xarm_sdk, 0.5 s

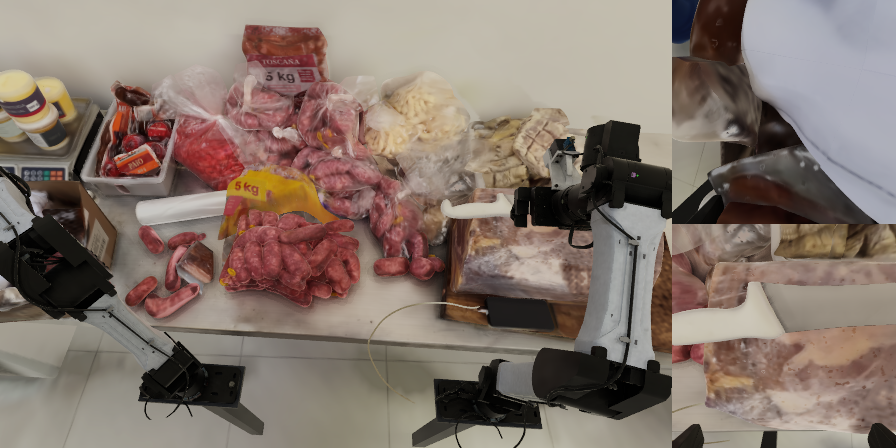R 275 -355 306, 43 0 -90, -1 -100 0, 94. L 178 642 158, -22 25 -94, 93 35 -13, 68. Camera -159 -8 914, 54 4 -84, 6 -100 0
right.set_servo_cartesian([275.0, -354.9, 305.7, -179.9, -25.7, -0.7])
right.set_gripper_position(847)
left.set_servo_cartesian([177.8, 642.4, 158.0, -172.4, -18.2, 108.2])
left.set_gripper_position(608)

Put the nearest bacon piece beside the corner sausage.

right.set_servo_cartesian([275.1, -354.9, 305.7, -179.9, -25.8, -0.6])
left.set_servo_cartesian([177.0, 637.4, 207.3, -173.3, -22.4, 109.0])
left.set_gripper_position(507)
